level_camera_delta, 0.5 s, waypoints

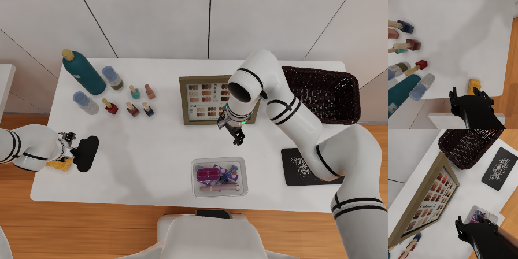R 88 684 210, 0 100 1, 56 0 -83, 61. L -449 748 184, -33 91 24, -29 15 -95, 61. Camera 850, -3 95 31, 100 3 0

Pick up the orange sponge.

R498500500500500500501 L427515464487497514501
